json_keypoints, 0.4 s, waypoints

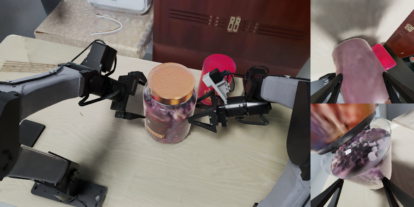R 278 -43 117, -14 93 -33, 90 -2 -43, 90. L 280 107 112, 32 -68 -66, 89 -1 45, 92. Camera -125 -28 700, 56 14 -82, 25 -97 0
{"right": {"points": [294.7, -155.2, 157.2, 228.0, -42.3, 141.2, 327.6, -44.2, 93.7]}, "left": {"points": [241.4, 189.4, 190.6, 329.7, 106.5, 137.0, 229.5, 108.0, 86.8]}}

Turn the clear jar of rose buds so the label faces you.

{"right": {"points": [283.4, -183.4, 151.3, 218.6, -69.5, 135.0, 314.8, -75.8, 81.5]}, "left": {"points": [244.0, 205.4, 196.7, 329.3, 115.3, 150.2, 232.5, 122.3, 94.2]}}
